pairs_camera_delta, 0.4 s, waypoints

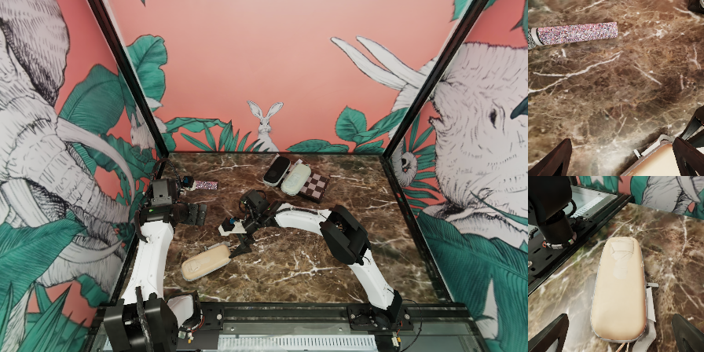R -134 245 844, -77 63 7, -49 -67 56, 93. L -250 122 823, 8 8 99, 99 14 -9, 92. Camera 894, 2 -63 -78

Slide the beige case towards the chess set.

R: position x=-28 y=+58 z=+45 rotation rx=+0.4 ry=-2.4 rz=-2.5 grip=+1 | L: position x=+0 y=+3 z=+2 rotation rx=-0.8 ry=+0.3 rz=+0.1 grip=+1
